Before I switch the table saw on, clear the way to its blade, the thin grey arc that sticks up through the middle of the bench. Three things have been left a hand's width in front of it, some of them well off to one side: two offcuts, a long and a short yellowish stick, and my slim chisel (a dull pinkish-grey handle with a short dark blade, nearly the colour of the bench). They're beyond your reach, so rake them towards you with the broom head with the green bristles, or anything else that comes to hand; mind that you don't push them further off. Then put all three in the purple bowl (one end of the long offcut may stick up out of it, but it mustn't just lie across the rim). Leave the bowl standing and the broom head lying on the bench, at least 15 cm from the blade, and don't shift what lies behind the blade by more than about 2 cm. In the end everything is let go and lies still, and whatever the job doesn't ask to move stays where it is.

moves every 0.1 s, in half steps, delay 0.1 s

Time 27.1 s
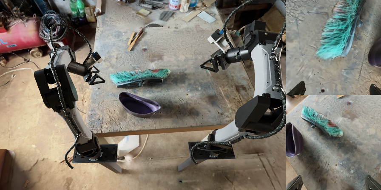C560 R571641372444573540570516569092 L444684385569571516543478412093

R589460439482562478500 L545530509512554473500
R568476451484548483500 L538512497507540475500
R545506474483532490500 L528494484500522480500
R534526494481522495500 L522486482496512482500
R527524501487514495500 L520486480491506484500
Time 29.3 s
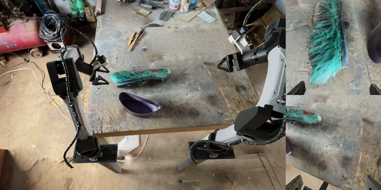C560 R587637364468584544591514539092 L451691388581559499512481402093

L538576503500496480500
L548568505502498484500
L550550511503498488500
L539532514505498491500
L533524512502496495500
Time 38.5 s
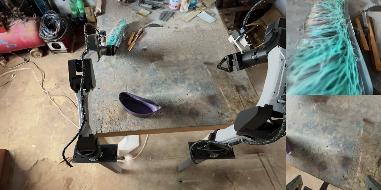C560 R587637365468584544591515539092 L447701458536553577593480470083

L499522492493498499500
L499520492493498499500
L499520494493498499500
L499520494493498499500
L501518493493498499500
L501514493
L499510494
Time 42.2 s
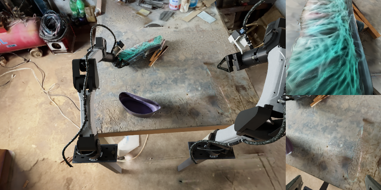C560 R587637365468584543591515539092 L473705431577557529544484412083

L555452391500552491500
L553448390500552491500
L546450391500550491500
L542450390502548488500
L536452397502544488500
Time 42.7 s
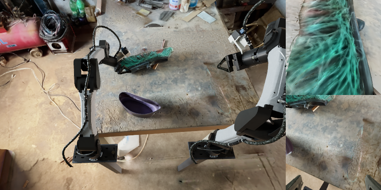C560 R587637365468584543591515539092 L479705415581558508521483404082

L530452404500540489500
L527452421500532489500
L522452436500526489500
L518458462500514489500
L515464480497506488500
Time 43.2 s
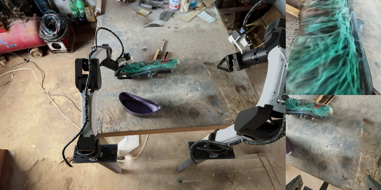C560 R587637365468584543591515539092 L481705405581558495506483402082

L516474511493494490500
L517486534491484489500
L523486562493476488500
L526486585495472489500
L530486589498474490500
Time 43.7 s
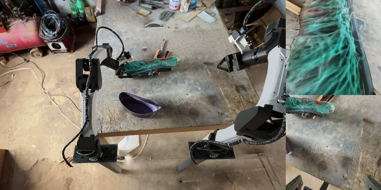C560 R587637365468584543591515539092 L482705411582557500514480403082

L532486584498476490500
L531486561498482490500
L525486543496486491500
L517486525497492493500
L512488517499496494500
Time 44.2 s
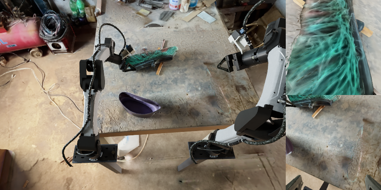C560 R587637365468584543591515539092 L485705422582556509525479405082

L510490509499498494500
L509490507501500493500
L509490505501502493500
L511490504502502495500
L510490502502502495500
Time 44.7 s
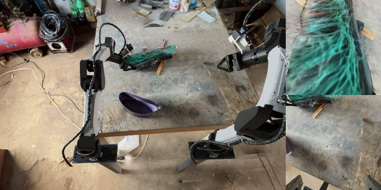C560 R587637365468584543591515539092 L486705424582556511527479406082

L508490499
L508490499
L506492499
L506492499
L506492499
L506492498
L506494498
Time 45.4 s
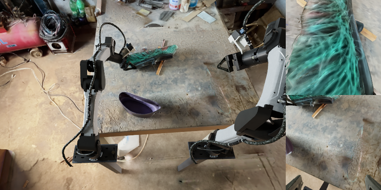C560 R587637365468584543591515539092 L486704424583555511527479406082

L504494498
L504496498
L503496497
hold
hold
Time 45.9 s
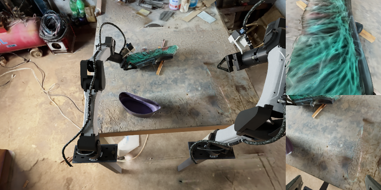C560 R587637364468584543591515539092 L487704424583554511526478406082

hold
hold
hold
L499500498500500500490
hold
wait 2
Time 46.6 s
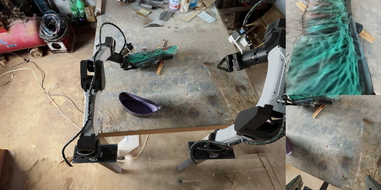C560 R587637364468584543591515539092 L487704424583554511526478406082

hold
L499462503505500496490
L498422505512500493490
L494388507514496483490
L492356506517490473490
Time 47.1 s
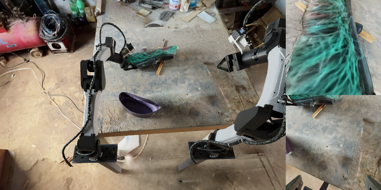C560 R587637364468584543591515539092 L487704424584554510526478406082

L476360521519468474490
L460376539523448477490
L442398558526432484490
L431416578526422491490
L426426591527414497490
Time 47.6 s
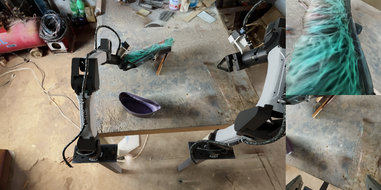C560 R587637364468584543591515539092 L483695419583547530546471416082

L423424594529410501490
L430458594524420505490
L437492591520432506490
L452492584522450506490
L463492571522466506490
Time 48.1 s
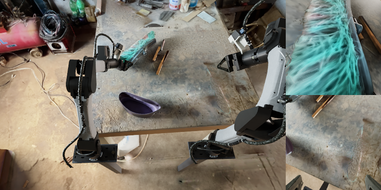C560 R587637364468584543591515539092 L475699425566552555574472439082

L475488557521476504490
L479480548519482505490
L482468545521486504490
L482464545523488503490
L482462545523488503490
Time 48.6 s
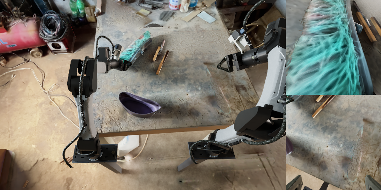C560 R587637364468584543591515539092 L473703428561553559578472444082

L482462545523488503490
L483464542523488503490
L487466536520492502490
L490472528516494502490
L494476520512498502490
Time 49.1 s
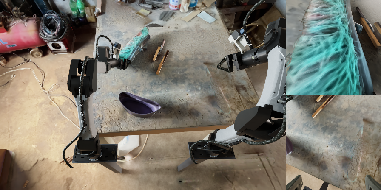C560 R587637364468584543591515539092 L472701431558550564581476446082

L497482514509498500490
L499488507
L501496502
hold
L501502497
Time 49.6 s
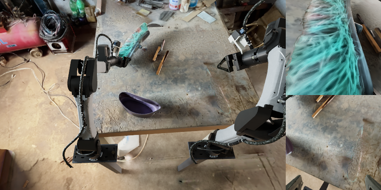C560 R587637364468584543591515539092 L471698434557547568582479446082

L501504497
L501504497
L499502498
L499504498
L501502497
L501504497
hold
R485494505507504497500 L499502498497500499507
R469490509515510495500 L499502498
R440512543522522495495
R421524578525534493495 L501502497
R410556620524548494494 L502518499493502503500
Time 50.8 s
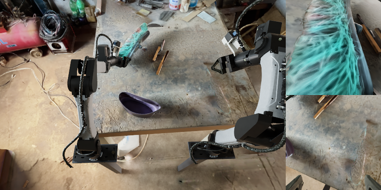C560 R579640365469584545591513539090 L471698434557547568582479446082

R415578657521560493494 L501532502488502507500
R418578668527568493494 L501536502486502508500
R417564671534572494494 L498536501487500510500
R414548664541574495494 L499524498491500508500
R411534661546572495494 L502512499496502506500
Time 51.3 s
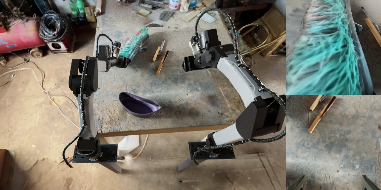C560 R555662386486585551598504520079 L471703434555553564582477448082

R409534657546572495494 L504502500
R407526658549570496494 L505498502
R404518655551568497494 L505498502
R405518648551566497494 L505498502
R419528635544556501494 L504500500
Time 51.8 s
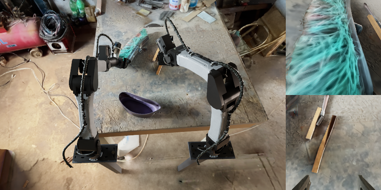C560 R532679411511576563599495488069 L470704434555554564583477448082

R433542621537548499494 L504502500
R462546597526536500494
R476546580519526498494
R494532553514518496494
R499516538512512497494
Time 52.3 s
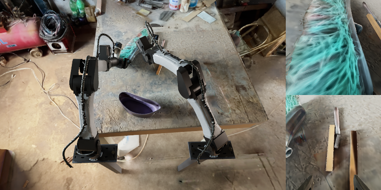C560 R517693432524567570595498470058 L471704434555555563582479447082

R505500522509510496494
R505488515510510498494
R507486512510510498494
R510490509509510496495
R510494509507510497500
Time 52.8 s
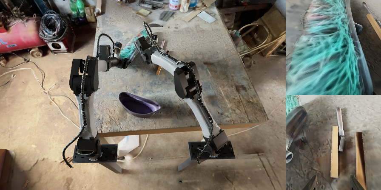C560 R516695435524567571595498469048 L471704434555555563582479447082

R510494509507508497500
R508496508507506497500
R506498504506504498500
R502498504
hold
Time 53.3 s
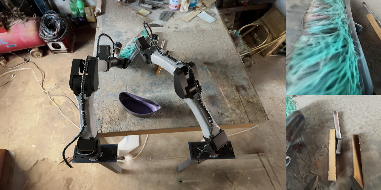C560 R517693436528564572594497465046 L471704434555555563582479447082

R498504501
R498504501
R498506501
R499506498
R499506498
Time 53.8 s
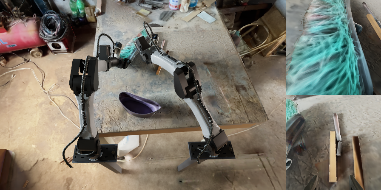C560 R517693436528563573594499465046 L471704434555555563582479447082

R501506497
R499504498
R499504498
hold
hold
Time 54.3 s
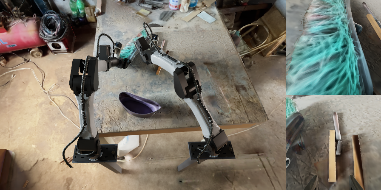C560 R517694436528563572594498465046 L471704434555555563582479447082

R501512506
R503524512
R504548524
R509564535
R509560540
R506542539
R498510531504498505500
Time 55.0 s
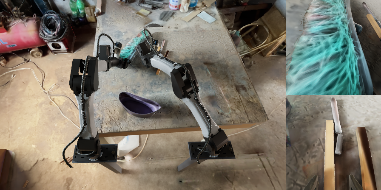C560 R519707440530564571593496463046 L471704434555555563582479447082

R496504521
R495504513
R496504506
R499504503
R499504503
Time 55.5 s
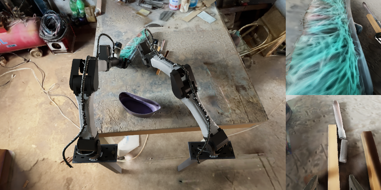C560 R519708442529563572593499463046 L471704434555555563582479447082

R499504503
hold
hold
R501502497
R503504497
